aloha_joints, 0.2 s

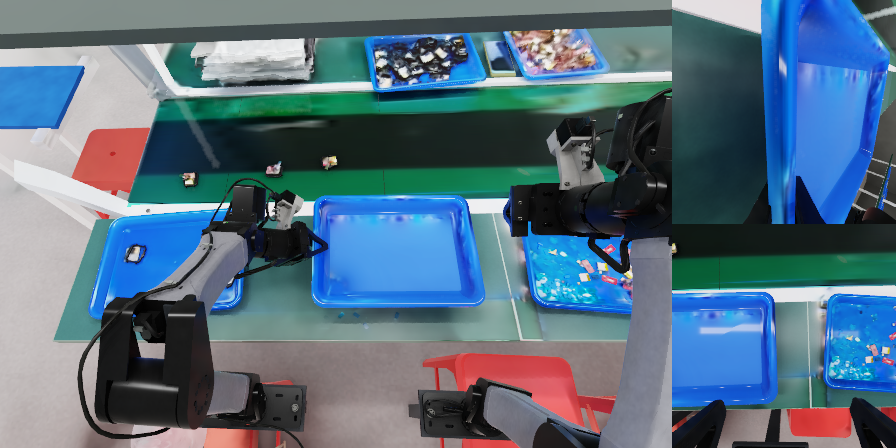R joints -13 76 98 -84 -5 -12, 273 -258 302, 47 1 -88, 1 -100 0, 92. L joints -2 88 48 -28 47 -17, 304 90 84, 23 -72 -65, 1 -67 75, 12. Camera 6 18 772, 46 5 -89, 3 -100 -4
[-0.030, 1.536, 0.835, -0.481, 0.814, -0.303, 0.13, -0.223, 1.322, 1.715, -1.473, -0.095, -0.207, 1.00]

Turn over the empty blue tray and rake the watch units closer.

[-0.045, 1.619, 0.758, -0.333, 0.890, -0.330, 0.00, -0.223, 1.322, 1.715, -1.473, -0.095, -0.207, 1.00]
